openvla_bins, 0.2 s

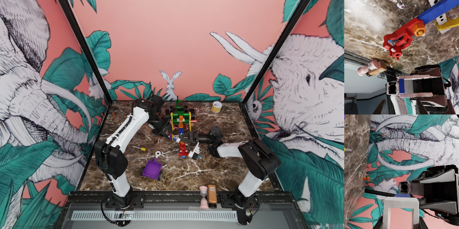R 47 130 774, -100 -5 -5, 6 -43 -90, 32. L -12 112 747, 56 63 54, 52 -77 36, 31. Camera 880, 2 -63 -77

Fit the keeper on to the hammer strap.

128 128 128 129 129 128 0 128 128 128 128 128 128 85
